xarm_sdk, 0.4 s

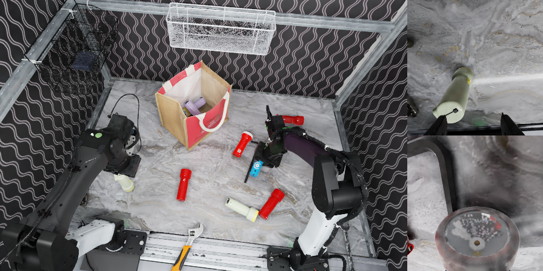R 351 -184 25, 7 21 -98, -33 -92 -22, 33. L 204 289 157, 15 4 -99, -11 -99 -5, 53. Camera -85 20 884, 53 4 -85, 11 -99 2
right.set_servo_cartesian([351.2, -184.0, 25.4, -167.4, 0.1, -19.8])
right.set_gripper_position(305)
left.set_servo_cartesian([204.3, 289.0, 156.9, -177.0, -8.4, -6.5])
left.set_gripper_position(480)

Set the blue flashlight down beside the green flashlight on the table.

right.set_servo_cartesian([344.3, -171.2, 61.7, -166.4, 1.7, -20.1])
right.set_gripper_position(111)
left.set_servo_cartesian([199.8, 254.7, 168.1, -170.0, -11.6, -19.7])
left.set_gripper_position(490)
